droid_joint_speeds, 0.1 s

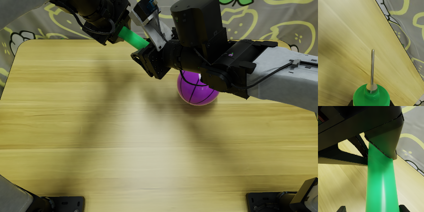R joints 43 101 70 0 -7 -4, 363 59 183, 53 67 -51, 78 -63 -1, 53. L joints -24 108 101 -56 7 -75, 413 107 189, 36 -29 -89, 67 -57 46, 30. Camera 56 33 551, 39 -3 -92, -2 -100 3

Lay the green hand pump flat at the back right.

[0.02, 0.00, -0.02, 0.01, 0.01, 0.01, 0.43, 0.00, 0.01, 0.01, 0.00, 0.00, 0.00, 0.82]
